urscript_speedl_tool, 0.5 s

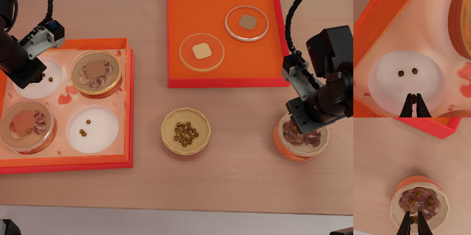R 254 636 269, -3 98 17, 93 -3 36, 12. L -313 653 378, 5 99 15, 73 6 -68, 9. Camera 725, 0 92 39, 100 0 0

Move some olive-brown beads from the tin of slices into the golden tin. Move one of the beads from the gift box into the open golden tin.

speedl(in_tool([-0.001, -0.002, 0.001, 0.00, 0.00, 0.00]), a=5) # right
rq_move(255) # right
speedl(in_tool([-0.001, 0.000, -0.001, -0.01, -0.01, 0.00]), a=5) # left
rq_move(255) # left
